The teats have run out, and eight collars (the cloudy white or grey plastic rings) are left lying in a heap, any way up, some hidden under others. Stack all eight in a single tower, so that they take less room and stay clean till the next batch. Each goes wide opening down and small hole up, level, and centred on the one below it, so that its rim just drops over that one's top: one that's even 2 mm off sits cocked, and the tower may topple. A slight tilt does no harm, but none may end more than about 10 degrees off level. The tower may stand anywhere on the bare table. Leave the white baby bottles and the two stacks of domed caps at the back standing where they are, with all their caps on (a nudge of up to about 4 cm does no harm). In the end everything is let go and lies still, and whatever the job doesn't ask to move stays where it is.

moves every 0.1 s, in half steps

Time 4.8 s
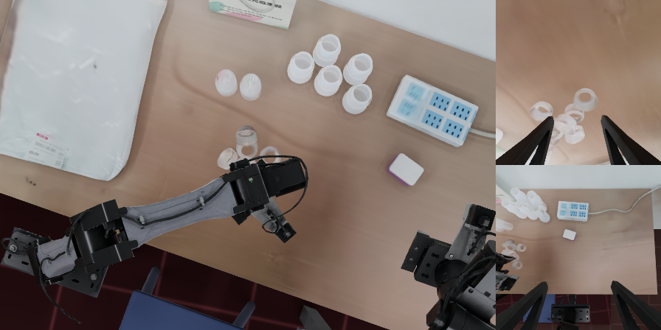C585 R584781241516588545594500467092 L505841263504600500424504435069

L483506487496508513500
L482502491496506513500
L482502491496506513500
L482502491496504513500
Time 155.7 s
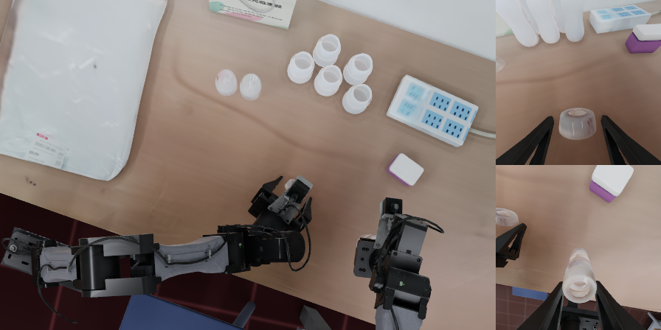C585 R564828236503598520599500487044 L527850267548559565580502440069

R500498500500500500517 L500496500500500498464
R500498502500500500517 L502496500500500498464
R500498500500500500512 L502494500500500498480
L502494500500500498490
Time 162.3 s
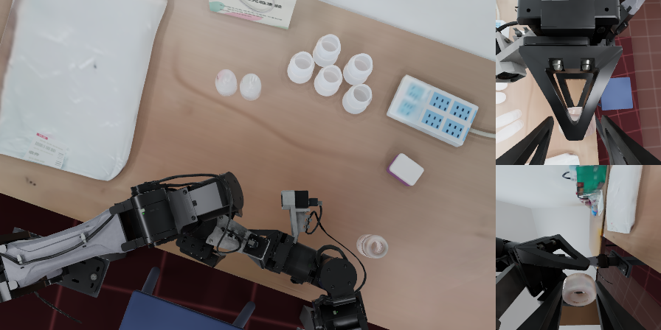C585 R495789245408501539500600496044 L495791243543588479461497408069

R523504504503504495490 L485500507
R534504510505508493490 L477500509
R547506523507516484490 L468498512502498498500
R551510533508518476490 L463492511
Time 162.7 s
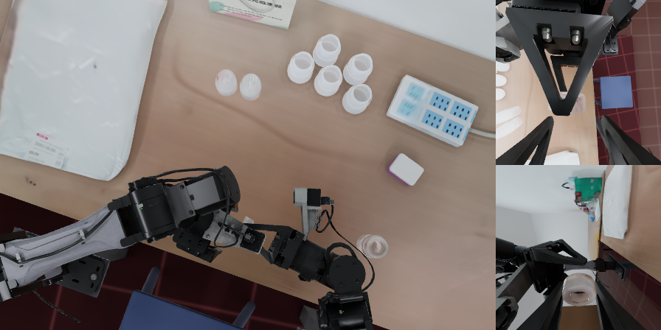C585 R501791248411504546503600496044 L493792246542588480462497407070

R549514541508520470490 L461490510500496490500
R546508548510522466490 L463490509500494488500
R542510551511522463490 L471492508499492486500
R545520554506524460490 L483490505499492482500
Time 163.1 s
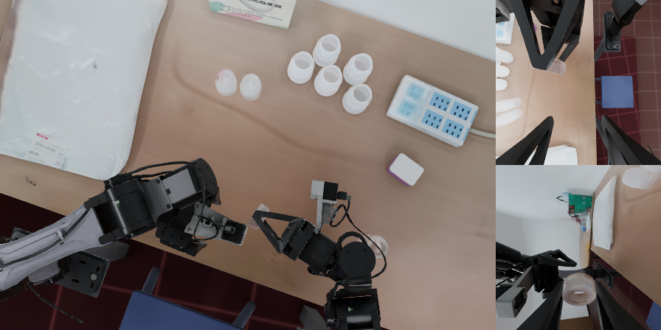C585 R507794254417514554516599498044 L486792248545587482467498406070

R551528553504522456490 L491492506499492482500
R555528550503522455490 L491492506499490482500
R555528544503520453490 L494492509498490480500
R556528536501516451490 L492490510496488480500
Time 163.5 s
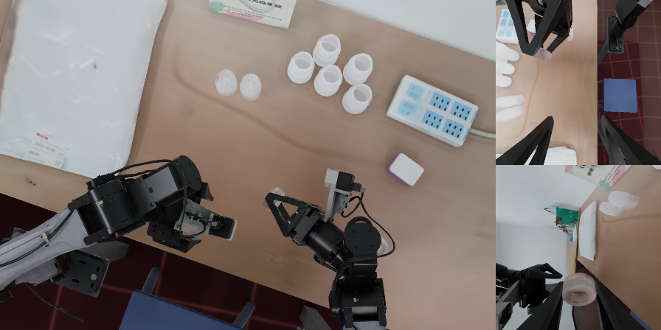C585 R514799261428529563534594495044 L483793250551585485471500404070

R559530529498514449490 L490490510496488480500
R562530527498510447490 L492490510496486480500
R563530518496508448490 L490492510496488480500
R562532512494504446490 L490490510496488480500
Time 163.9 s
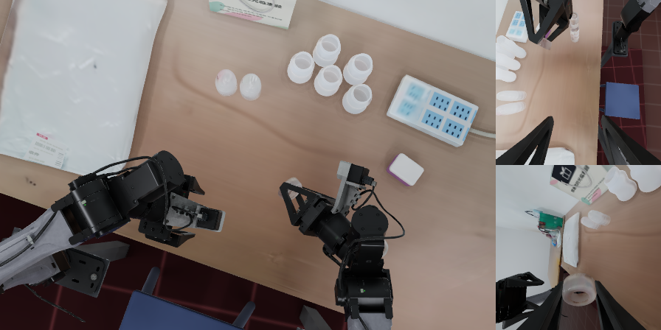C585 R522804266440545566553584491044 L480794253557581488477501403070

R562530504492502447490 L490490512496488480500
R563528498490498447490 L490492510496488480500
R566528491486496448490 L490492510496488480500
R564526485483494446490 L488492512497488482500
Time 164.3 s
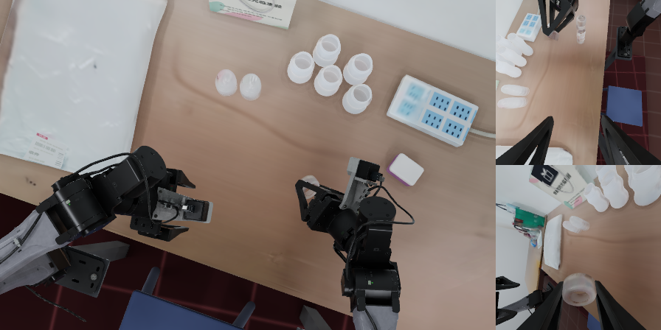C585 R530808266453561564571569486044 L477795255562578491484502401070

R565526479481490447490 L490490512496488480500
R564524473479486447490 L488492512498488480500
R565524465476484450490 L488492511498488480500
R563522459474482450490 L490490512498488480500
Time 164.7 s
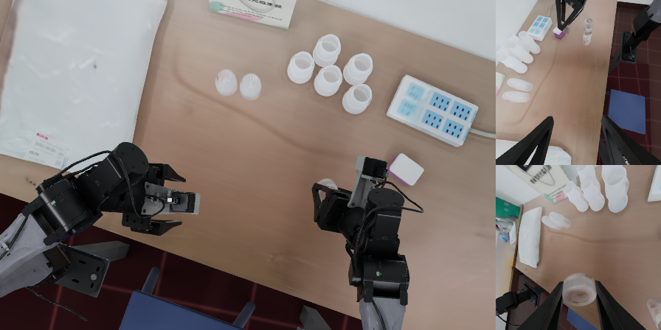C585 R538812265464574558584552485044 L474796258566575495490502401070

R562518451472478452490 L490490512498488480500
R561514447470476453490 L491492514496488480500
R562510443467472456490 L490492512496490480500
R559508438465470456490 L492490512498490480500
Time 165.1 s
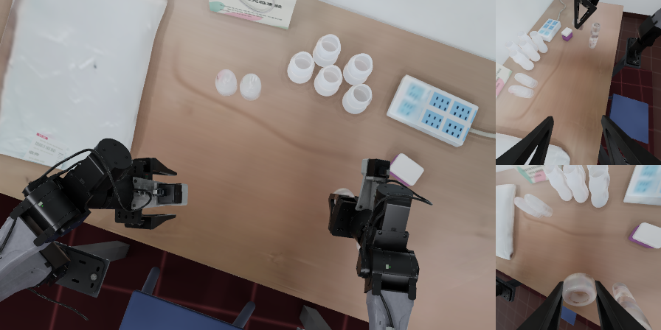C585 R547814260478587545595529488044 L470797261571570500498502400070

R558508432461468459490 L494490509498490480500
R556510424458466461490 L494490509498490480500
R556510420456464464490 L494490509498490480500
R553510418457464468490 L494490509499490482500
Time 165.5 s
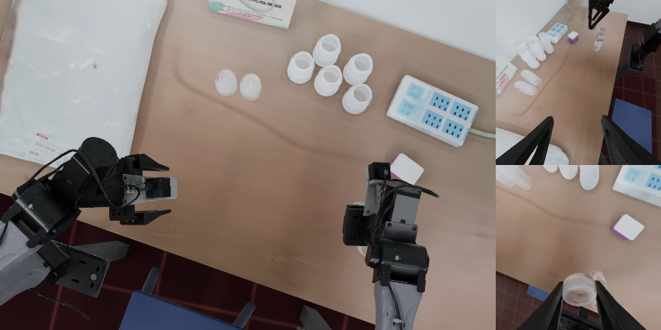C585 R555817253489595529599511499044 L467798263575566504504501400070

R538506432465470476490 L499490506499494484500
R533502437466472482490 L501488504499494484500
R529498441468474484490 L503490504499494486500
R528496444469476486490 L500490502499494486500
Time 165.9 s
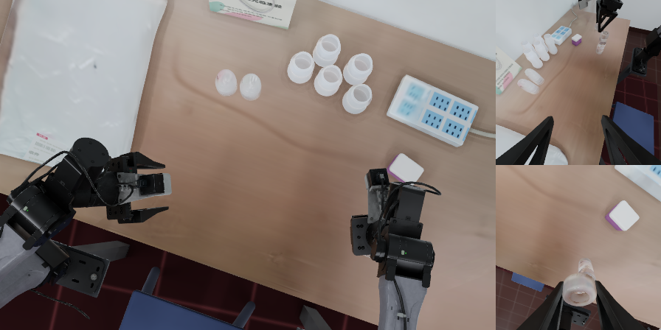C585 R560818248496598517600502509044 L466798264577563506508501400070

R524494446471478487490 L503488504499496486500
R518492454476482492490 L502488502500498488500
R516492458478484494490 L504490501500496488500
R514494458478486494490 L502490502500496488500
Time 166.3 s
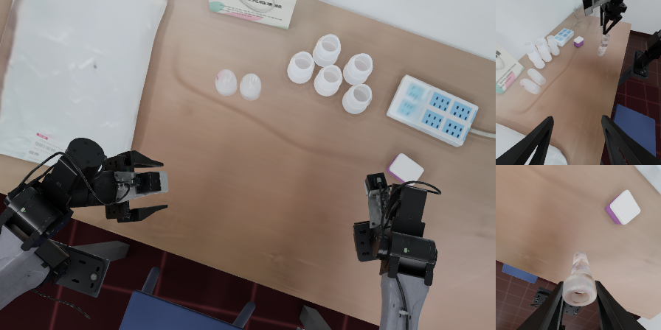C585 R562819244500599511599499516044 L465798265579561508510500400070

R514494458478486494490 L500490502500494488500
R514494458476486494490 L501488504500494488500
R511496461479490496490 L500490502499494486500
R508498466482492500490 L500490502499494486500
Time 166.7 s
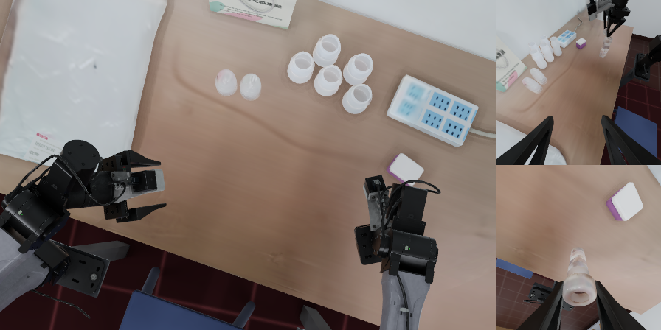C585 R563820243502600507598497520044 L464798265580559510513500401070

R506496470485494499490 L502490502500496488500
R504494471486496501490 L506488501500498490500
R503496471486496501490 L508488500500500492500
R503496471486496501490 L506490499500500492500
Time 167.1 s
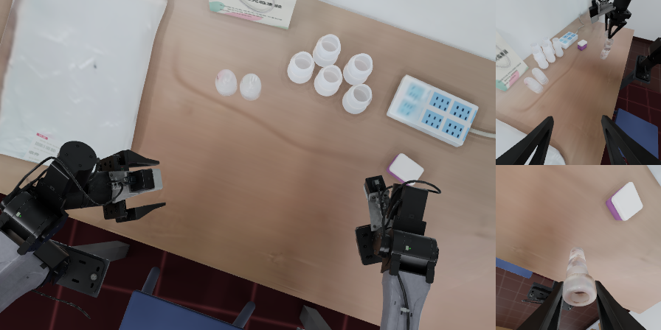C585 R563820242502600507598497521044 L464798266581558511514499401070

R503494471486496501490 L506490499498500492500
R503494471486496501490 L506492499499500494500
R501494473486496501490 L504492499
R500494480490498500490 L502496500
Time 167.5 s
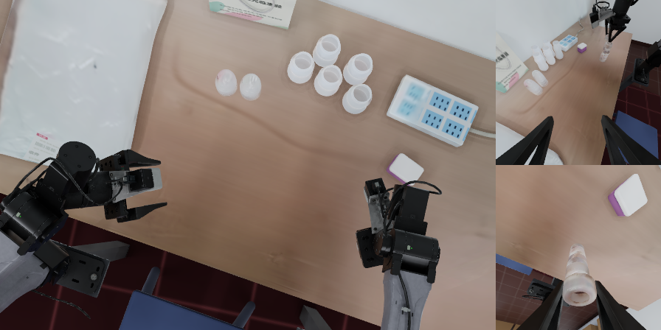C585 R564820241502600503598497522044 L465797266582556511515499401070

R499494486492498502490
R500496490
R499498496
hold
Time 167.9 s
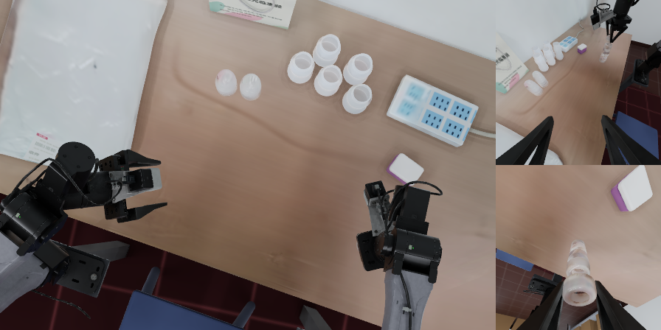C585 R564819239502600500597498523044 L465796266582555511515499401070

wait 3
R498506502
R498512502
R500516500
R500522500
R498524500
R498528500
R500528502
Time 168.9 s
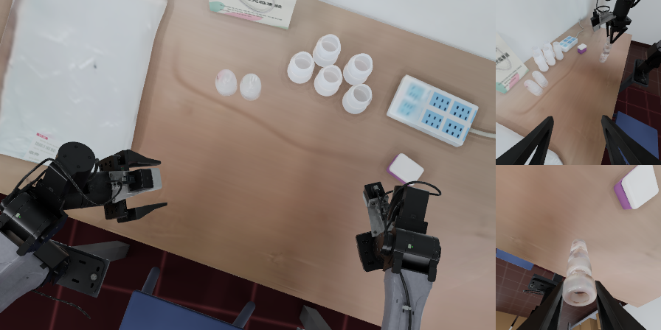C585 R564821238501600499597499523044 L465796266582555511515499401070

R501526504
R501524504
R501518506506500499490
R501518504
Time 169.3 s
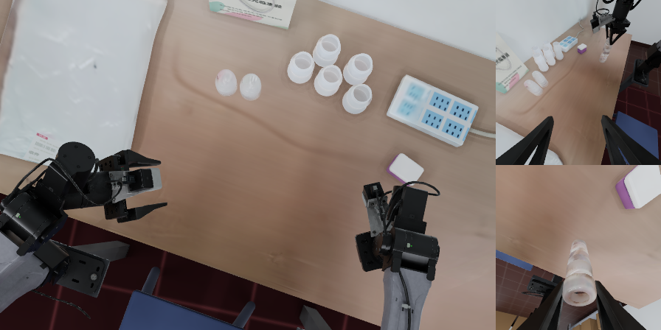C585 R564822238501600498597499523044 L465796266582555511515499401070

R501514504
R501512504
R500512502
R500512502
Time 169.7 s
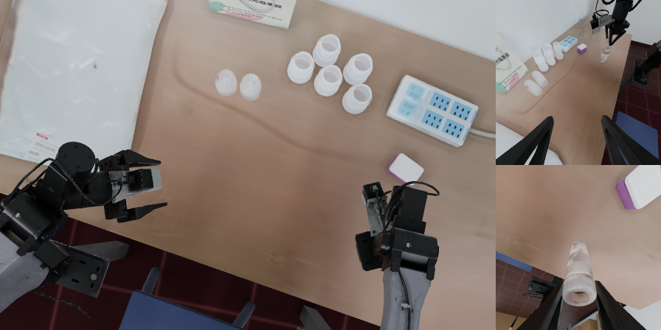C585 R564823238501600499597499523044 L465796266582555511515499401070

R500508502
R501500504
R501496504
hold
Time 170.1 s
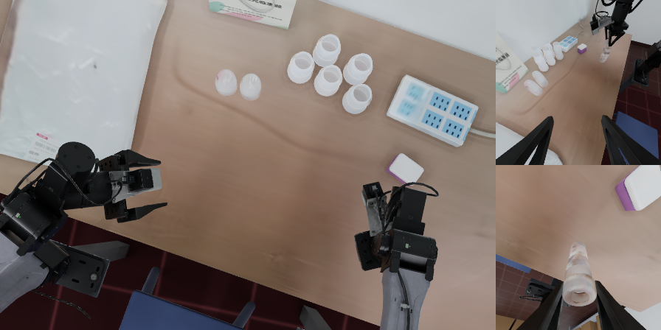C585 R564824239502600501597498523044 L465796266582555511515499401070

hold
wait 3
R499500496
R497500494
R497500494
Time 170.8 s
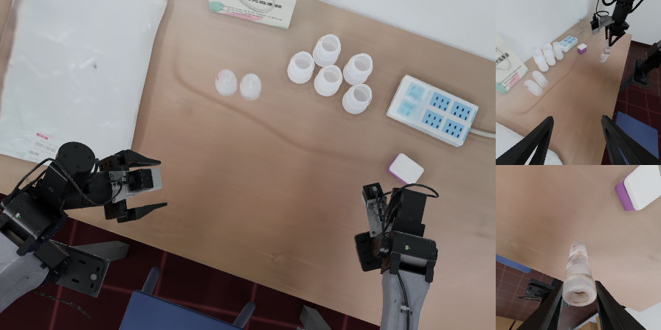C585 R564824238502600501597498523044 L465796266582555511515499401070

hold
hold
hold
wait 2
R500500498498500500519
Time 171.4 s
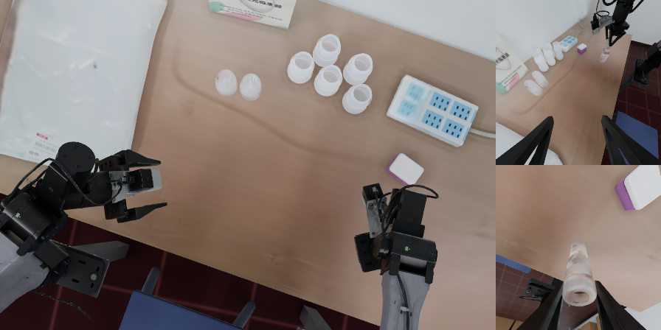C585 R564824238502600501597498523046 L465796266582556511515499401070

R500500498498500500519
R500500498498500500514
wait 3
R500494498
R500488498
R500474500
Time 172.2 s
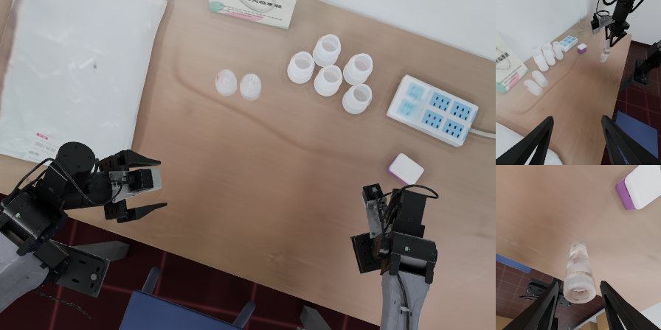C585 R564824238502600501597498523061 L465796265582556511515498401070

R500460500
R500442498508500500500
R497438493513500504500
R494436481524500508500
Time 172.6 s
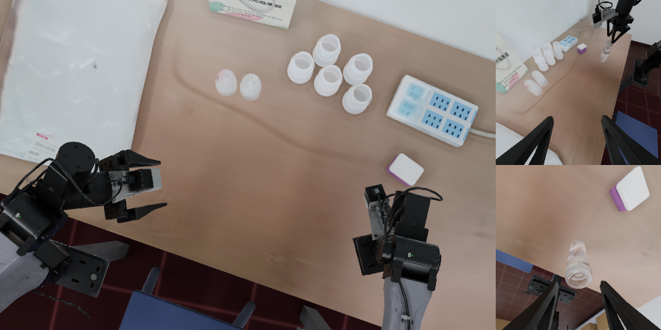C585 R564818237502600504597497523061 L465796265582556511515498401070

R491432477536500509500
R490444480537498511500
R484466483531496512500
R484492493514494511500
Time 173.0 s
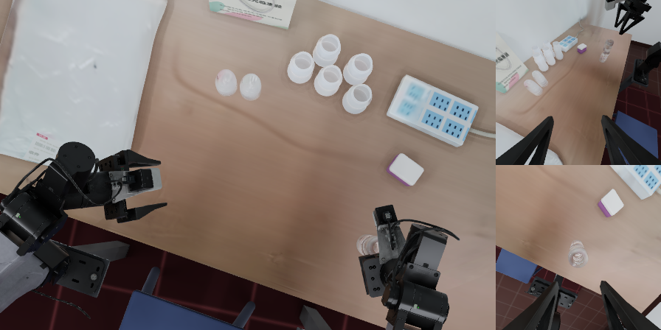C585 R564809233501598521598494520061 L465796265582556511515498401070

R486504503506494511500
R487504509503494507500
R491504508503496506500
R493504507503496506500
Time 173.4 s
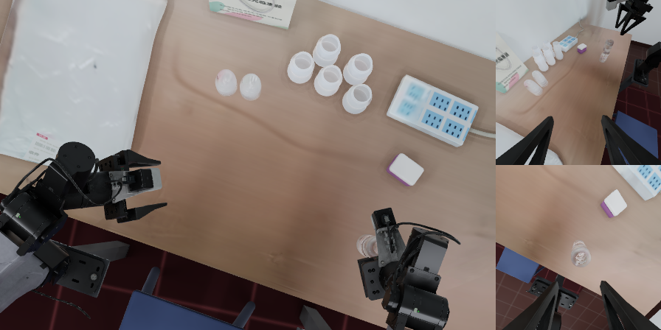C585 R563809232499597523598496522061 L465796265582556511515498401070

R493504507503498506500
R495502507
R497502507
R500500508
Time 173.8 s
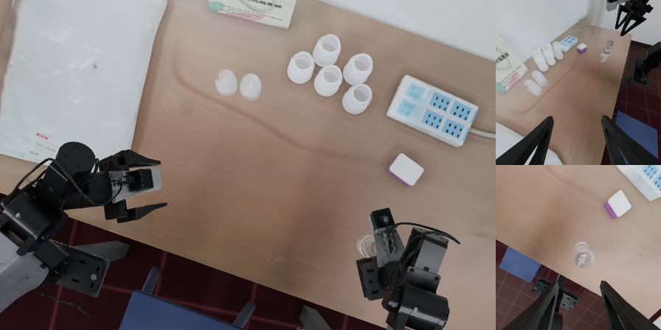C585 R562809232496597523597499522061 L465796265582556511515498401070

R502500508
R503498507
R503498504
hold
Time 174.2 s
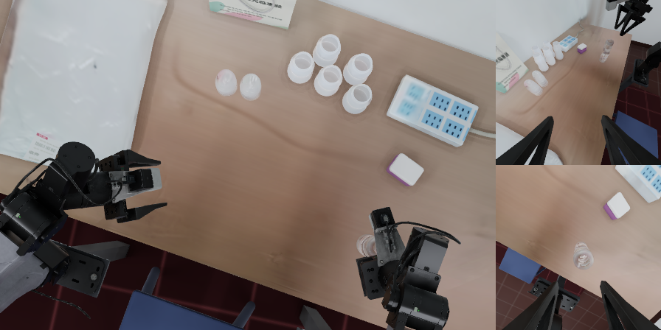C585 R562809233496597524597499522061 L465797265582556511515498401070

hold
hold
hold
hold
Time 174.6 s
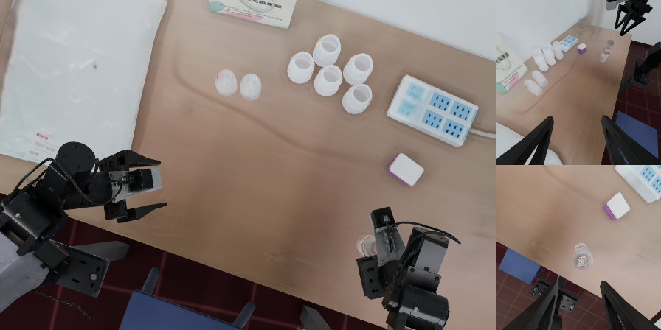C585 R562809233496597524597498522061 L465797265582556511515498401070

hold
hold
hold
hold
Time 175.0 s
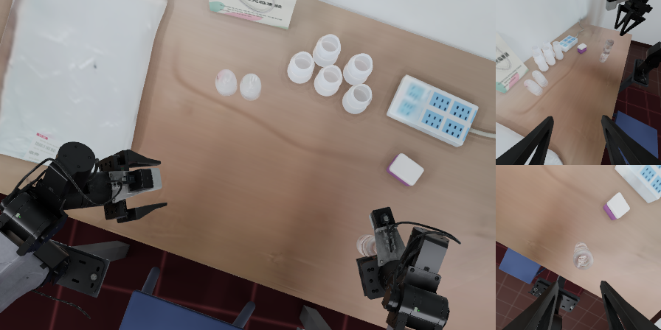C585 R562809233496597524597498522061 L465797265582556511515498401070

hold
hold
hold
hold
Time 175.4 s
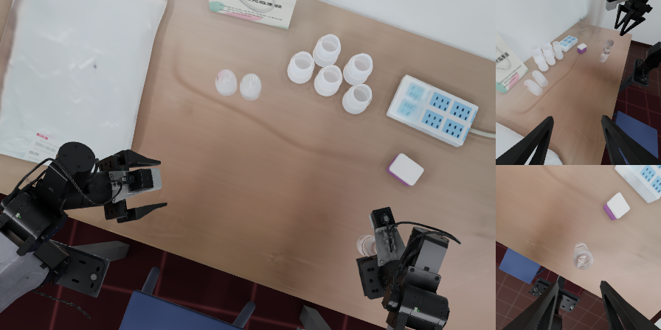C585 R562809233496597524597498522061 L465797265582556511515498401070

done
